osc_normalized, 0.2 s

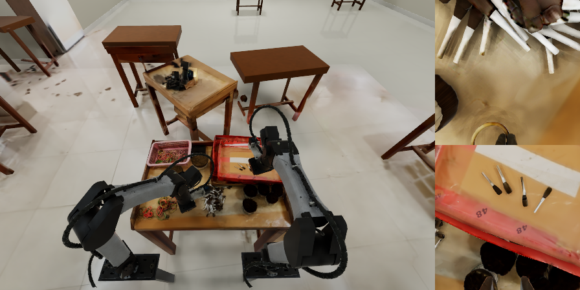R 321 -237 186, 34 12 -93, 31 -95 -1, 22. L 223 58 31, 1 -10 -100, -91 -41 3, 3. Camera -81 -69 816, 65 -1 -76, -1 -100 0

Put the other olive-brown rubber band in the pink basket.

[0.000, 0.000, 0.000, 0.000, 0.000, 0.000, 0.53, 0.000, 0.000, 0.006, -0.009, -0.006, -0.009, 1.00]
